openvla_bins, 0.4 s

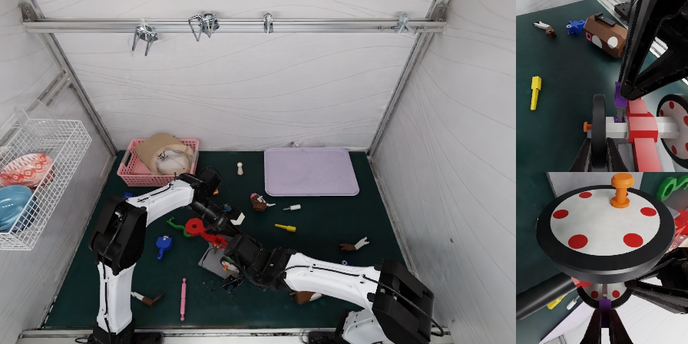R -26 226 821, -21 -5 98, -72 -67 -19, 10. L -63 197 869, 74 64 19, -44 69 -58, 12. Camera 900, 0 -65 -76

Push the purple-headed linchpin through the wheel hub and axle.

126 129 131 128 127 129 0 128 128 126 126 129 128 0
